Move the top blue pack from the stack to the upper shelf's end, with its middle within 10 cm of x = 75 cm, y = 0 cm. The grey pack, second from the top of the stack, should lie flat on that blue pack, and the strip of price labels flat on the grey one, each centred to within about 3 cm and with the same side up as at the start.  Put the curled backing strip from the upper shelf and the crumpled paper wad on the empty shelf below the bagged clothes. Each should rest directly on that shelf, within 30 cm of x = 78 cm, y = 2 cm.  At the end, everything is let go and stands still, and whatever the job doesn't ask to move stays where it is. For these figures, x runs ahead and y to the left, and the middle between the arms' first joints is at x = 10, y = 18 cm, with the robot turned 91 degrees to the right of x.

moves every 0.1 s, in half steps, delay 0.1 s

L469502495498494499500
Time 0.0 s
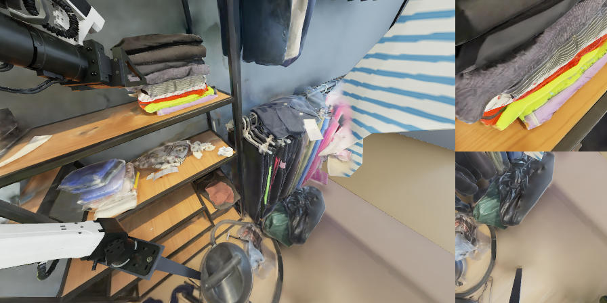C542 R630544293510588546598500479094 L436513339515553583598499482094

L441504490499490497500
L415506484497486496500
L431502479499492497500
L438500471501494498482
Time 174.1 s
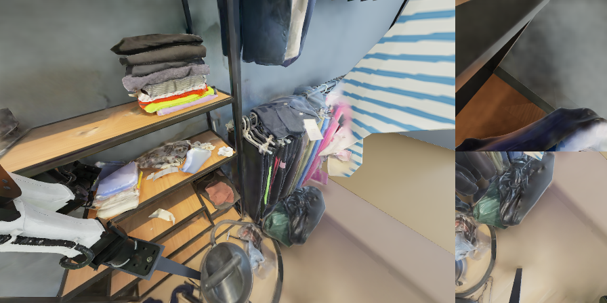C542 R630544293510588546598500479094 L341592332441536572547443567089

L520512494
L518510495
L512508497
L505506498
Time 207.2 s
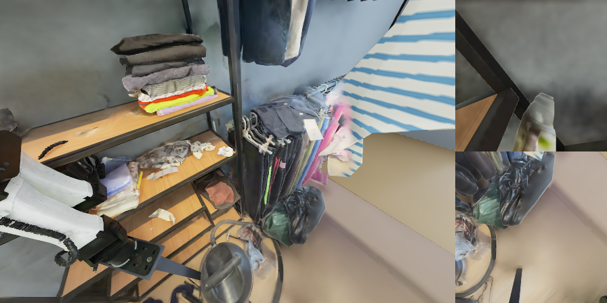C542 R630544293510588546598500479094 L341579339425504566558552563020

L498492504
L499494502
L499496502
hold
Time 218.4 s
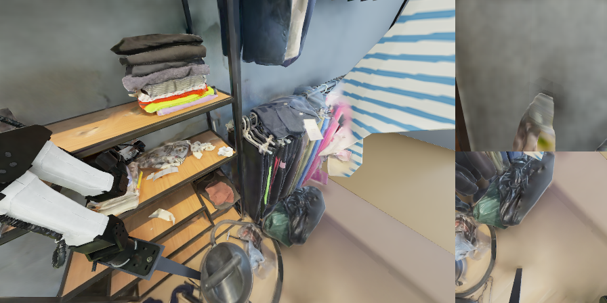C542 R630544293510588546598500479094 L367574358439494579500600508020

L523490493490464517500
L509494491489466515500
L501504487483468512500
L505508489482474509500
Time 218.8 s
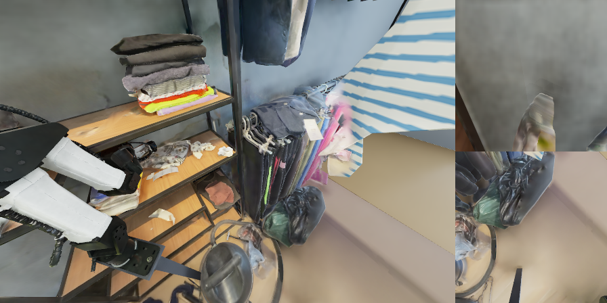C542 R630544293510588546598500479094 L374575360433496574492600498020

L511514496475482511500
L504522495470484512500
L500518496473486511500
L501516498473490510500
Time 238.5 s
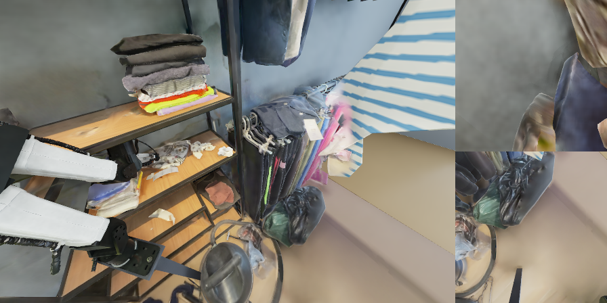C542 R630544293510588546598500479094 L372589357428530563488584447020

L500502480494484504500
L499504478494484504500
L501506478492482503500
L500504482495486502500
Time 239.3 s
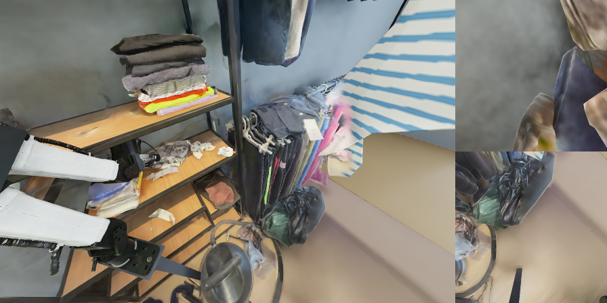C542 R630544293510588546598500479094 L372589355424529558489583445020

L500504496497492501500
L500502496498494499500
hold
hold
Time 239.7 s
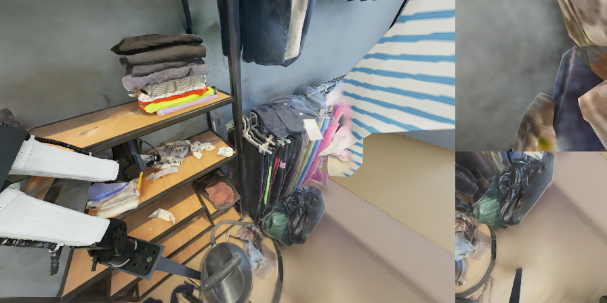C542 R630544293510588546598500479094 L372589353422529556490582444020

hold
L500500504
L500500504
L500498504
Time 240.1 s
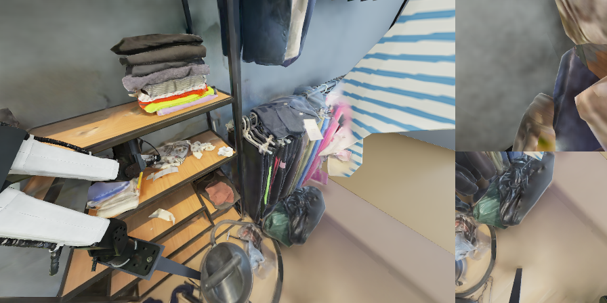C542 R630544293510588546598500479094 L372590353421529554491582443020

L500498504
L500498504
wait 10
L503500499500498500500
L503500495503494499500
L502498492503492499500
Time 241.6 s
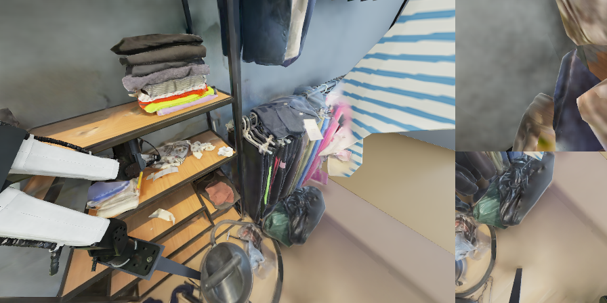C542 R630544293510588546598500479094 L372590354421530554491582443020

L501498487503488499500
L500498482503484499500
L499498479503482499500
L498498477502482501500
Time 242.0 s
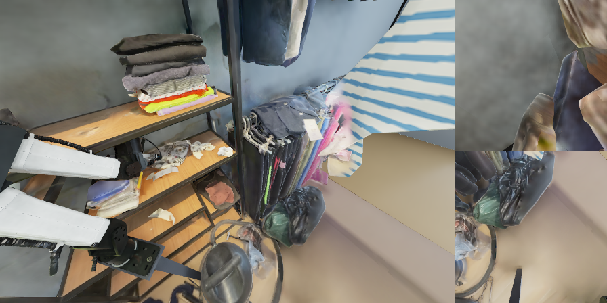C542 R630544293510588546598500479094 L373589354421530554494583445020

L497500474502480501500
L494500475501484503500
L493500477499486502500
L491502481498488504500
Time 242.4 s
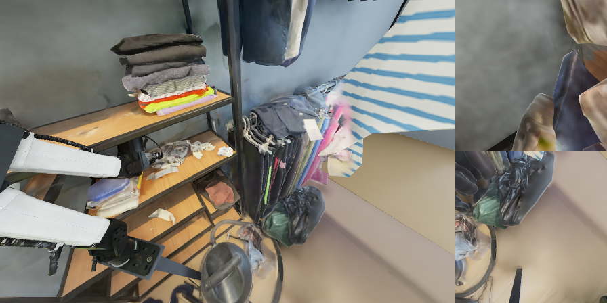C542 R630544293510588546598500479094 L373589353419529551497584446020

L493502481496490503500
L494502484498492504500
L494502484496492503500
L495502487496494503500
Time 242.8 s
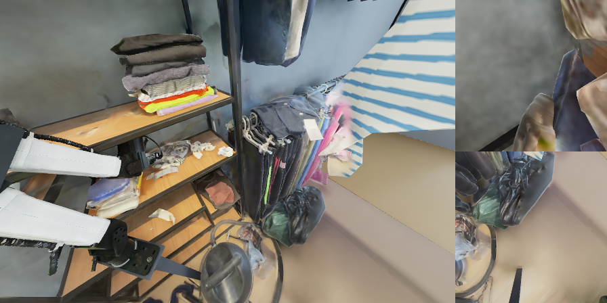C542 R630544293510588546598500479094 L373589352418529549498584446020

L498502490
L499502493
hold
hold
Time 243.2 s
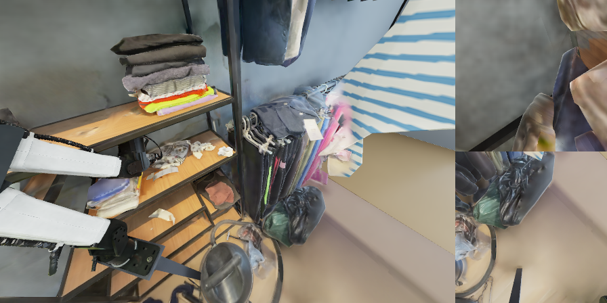C542 R630544293510588546598500479094 L372589351416529547498584445020

hold
hold
L501496498505498504500
L503492499507496510500
L504486502512496517500
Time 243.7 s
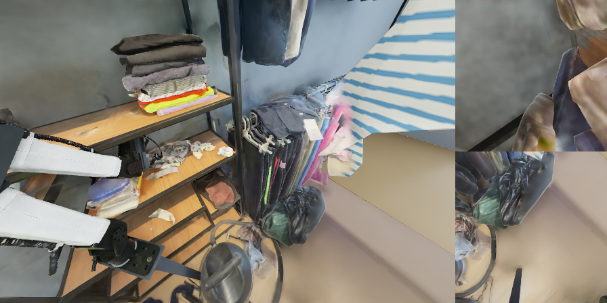C542 R630544293510588546598500479094 L372589351416528546498584445020

L504486502515498520500
L504482502519500520500
L505470504526504519500
L510460511536510512500
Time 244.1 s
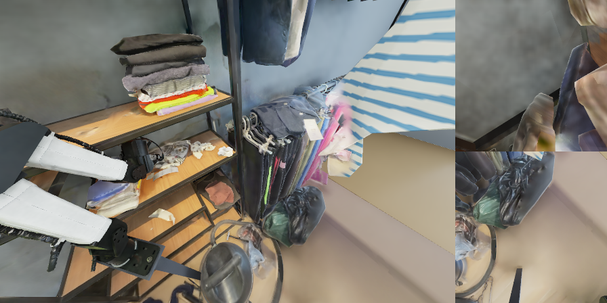C542 R630544293510588546598500479094 L373588351414519546491586449020

L516456514542514504500
L523458517544520496500
L530464521544526490500
L537474524542532486500
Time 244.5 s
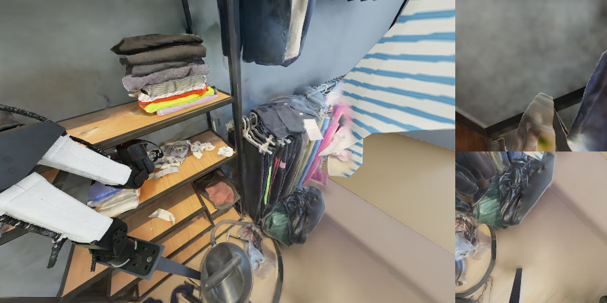C542 R630544293510588546598500479094 L375583352415509551488593464020

L541476526542534482500
L545476527543536478500
L547474526544536476500
L549472523545538475500
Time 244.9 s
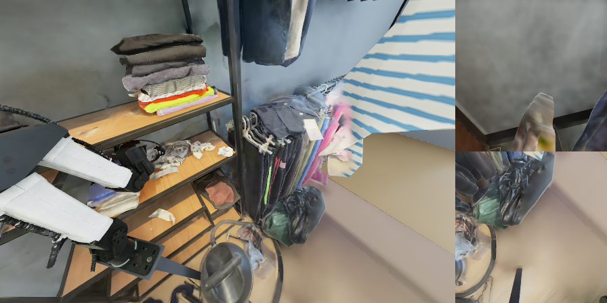C542 R630544293510588546598500479094 L379582354421507561492597479020

L552468520545538475500
L558468518546540473500
L562470518544540472500
L568470516542542471500
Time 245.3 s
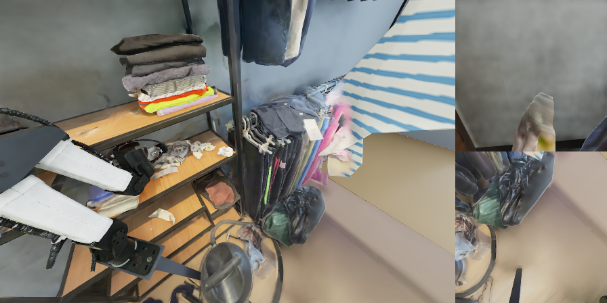C542 R630544293510588546598500479094 L384581356429505570500600492020

L571470513542542471500
L575470509539542468500
L579470506538542467500
L576472502533538467500
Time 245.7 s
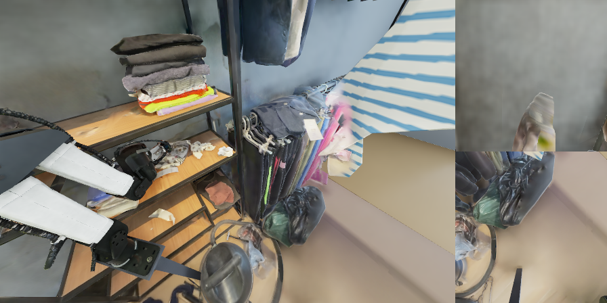C542 R630544293510588546598500479094 L394580358443504582514599505020

L569474499530534468500
L559476497524530472500
L541478497521524479500
L535478496517522482500
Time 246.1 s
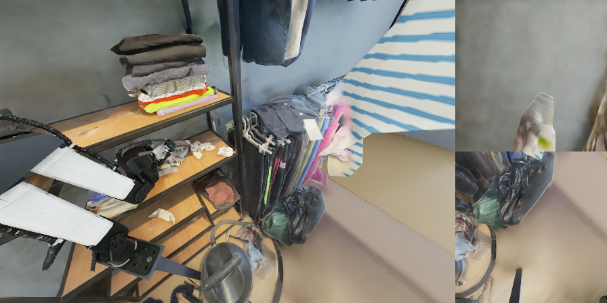C542 R630544293510588546598500479094 L403579358453502588528595512020

L533486496512522484500
L536486495511522485500
L536490495509522486500
L535498496503520488500
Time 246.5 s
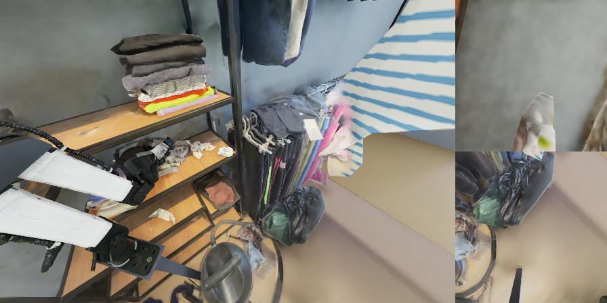C542 R630544293510588546598500479094 L406577358457501590535592516020

L533500496503520488500
L532500497502520490500
L526500497503518493500
L521500499503516495500
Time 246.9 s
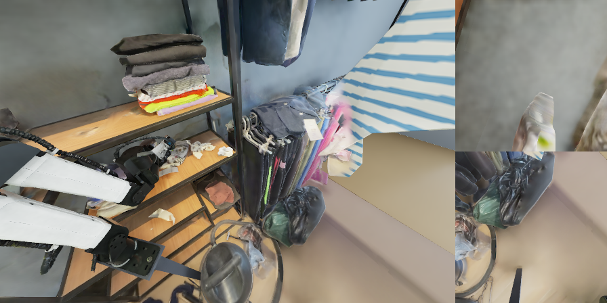C542 R630544293510588546598500479094 L409577357461502592540590515020

L517500497504514497500
L517498497504514497500
L517496497504512497500
L516496499504512497500
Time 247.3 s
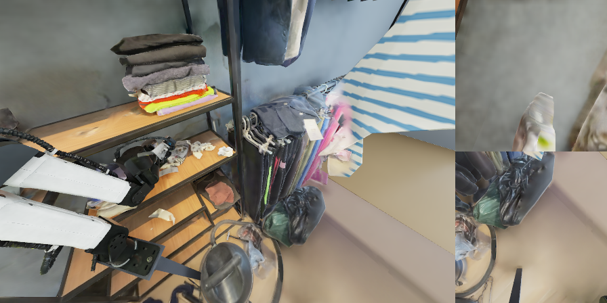C542 R630544293510588546598500479094 L410577357462503592541590514020

L513494500504510497500
L509496500503508499500
L504494500503506499500
L502494501
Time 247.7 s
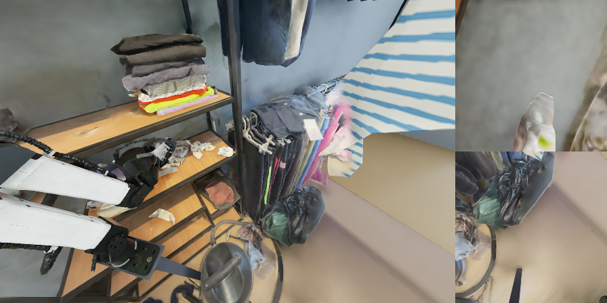C542 R630544293510588546598500479094 L411577357467503594542590512020

L498492499
L497496501
L496496500
hold
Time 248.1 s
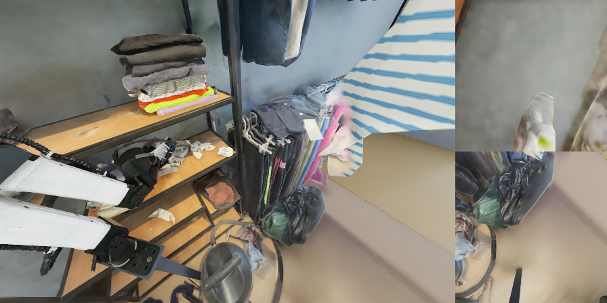C542 R630544293510588546598500479094 L412577357468503595543590512020

hold
L520498496501508489500
L541498493500516480500
L556500489497524472500
L564512486492530470500
L563526488487530472500
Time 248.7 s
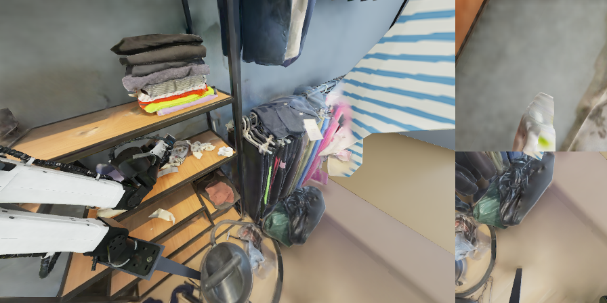C542 R630544293510588546598500479094 L417573356476501597553584513020

L563534488482532472500
L563540488480532471500
L561536487481532469500
L559534488481532469500
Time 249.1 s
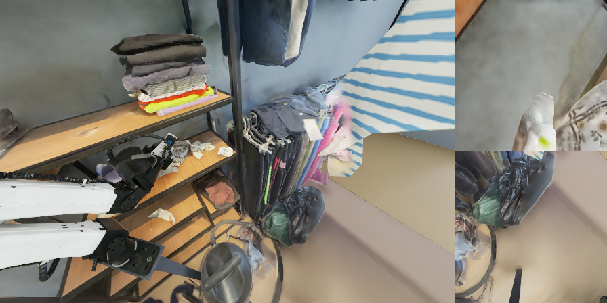C542 R630544293510588546598500479094 L425573354490505599565576503020

L559534488481530469500
L558534489482530467500
L559532488481530465500
L555532490481528465500
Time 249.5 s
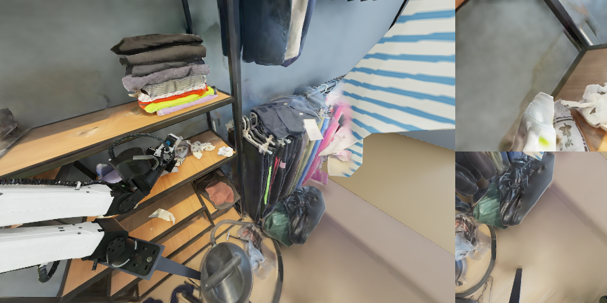C542 R630544293510588546598500479094 L433576352506510599576564489020

L556534489479528464500
L555536490479526464500
L553542490477526465500
L550542497475524464500
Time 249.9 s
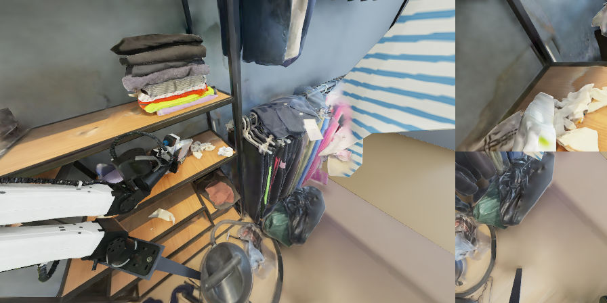C542 R630544293510588546598500479094 L441579351522514596585546474020

L545534503476522462500
L540528510476518462500
L534518516478514463500
L530508525478508466500
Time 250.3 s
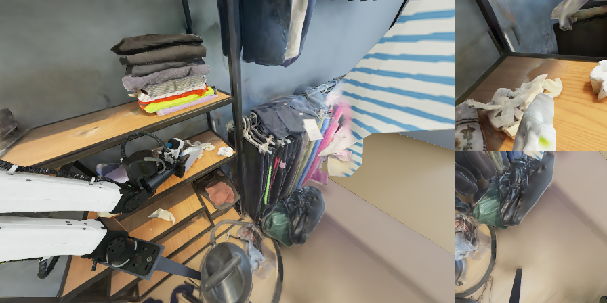C542 R630544293510588546598500479094 L447587350534523591587529460020

L529498531482504467500
L525492536484502473500
L516496536485500480500
L509500533487498485500
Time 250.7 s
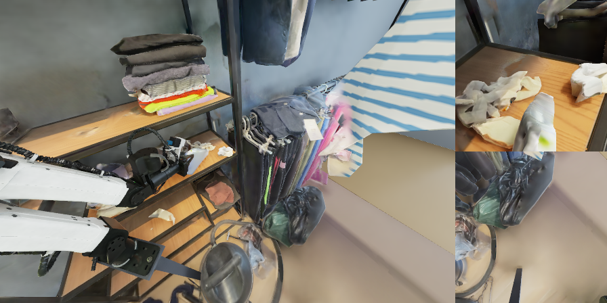C542 R630544293510588546598500479094 L450590352541528587588512455020

L507504528489498490500
L506510525487498494500
L503510526488498497500
L502508529488498497500
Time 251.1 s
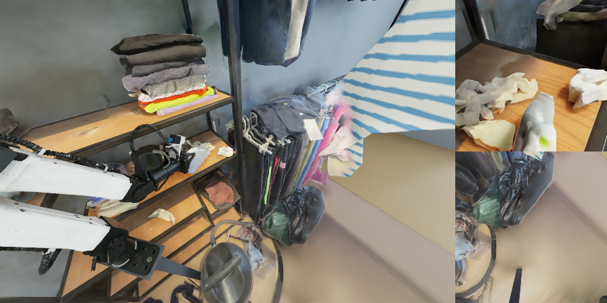C542 R630544293510588546598500479094 L451590355542530586589503455020

L503508528488498497500
L502506523490498498500
L503504517494498499500
L501504516
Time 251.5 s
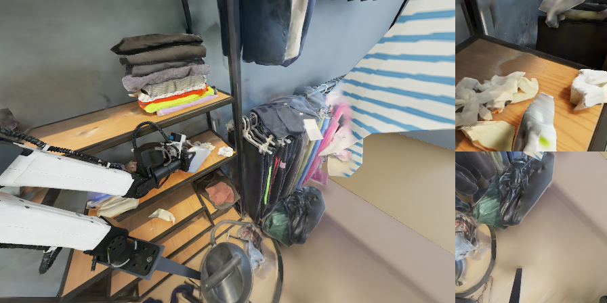C542 R630544293510588546598500479094 L451591357542532585590500455020

L501504516
L501504516
L500500513
L498498508
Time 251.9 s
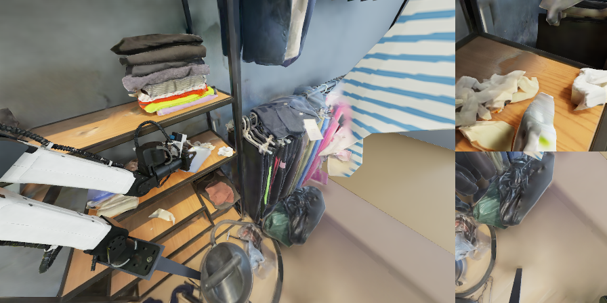C542 R630544293510588546598500479094 L451592358542533585590500456020

hold
hold
hold
hold
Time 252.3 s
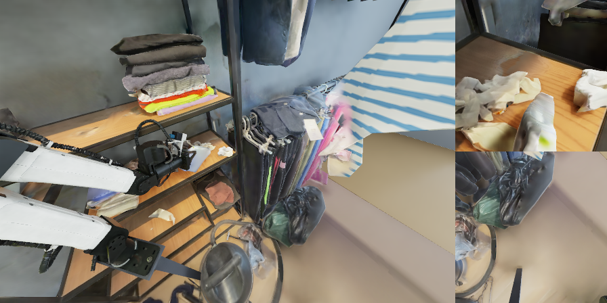C542 R630544293510588546598500479094 L451591359541533585590500456020

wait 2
L502502501497500501500
L501506503
L501510503495500502500
L499516502494500504500
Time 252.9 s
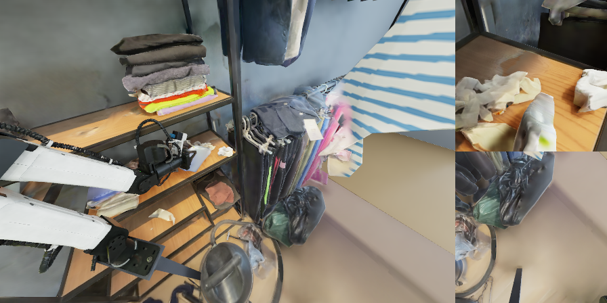C542 R630544293510588546598500479094 L451592359541534585590499456020

L499516502495500502500
L501516503
L501510503
L502502501
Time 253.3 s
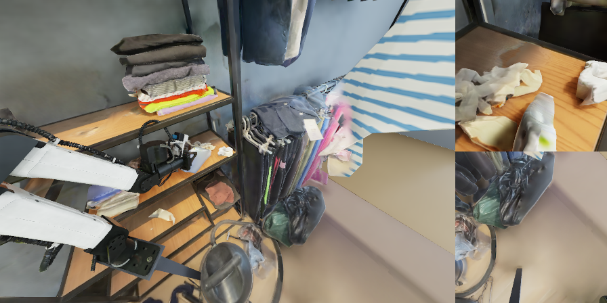C542 R630544293510588546598500479094 L451594359541537584590499457020

hold
hold
hold
L501500498500500500514
hold
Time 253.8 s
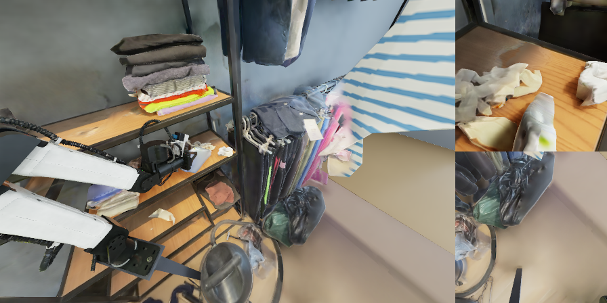C542 R630544293510588546598500479094 L451594360541537583590499457022

hold
L501500498500500500491
L498500499500500500494
L501500498500500500494
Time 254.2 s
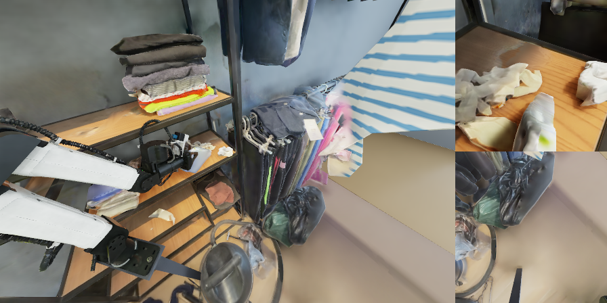C542 R630544293510588546598500479094 L451594360541537583590499457027

L499500497
L498500499
L498500499
L501500498
